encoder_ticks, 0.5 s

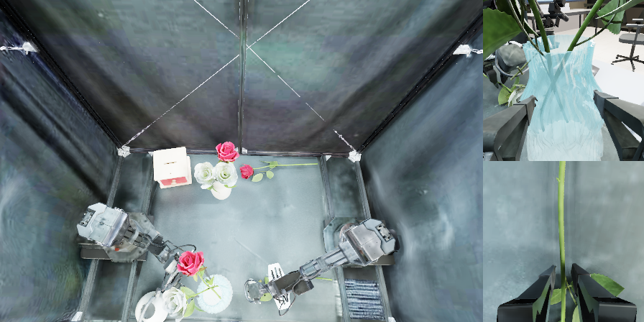R joints 28 15 21 3 61 16, -171 -173 37, 3 -14 -99, -98 -21 0, 15. L joints -17 11 67 19 -79 -3, -183 124 145, -59 -81 -2, -81 59 -1, 61. Camera -175 4 1149, 44 -1 -90, 2 -100 2
2364,2221,2293,2077,2738,2224,15,1856,2178,2811,2261,1152,2013,61

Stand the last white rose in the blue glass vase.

2369,2178,2285,2070,2772,2239,0,1856,2178,2811,2261,1152,2013,61
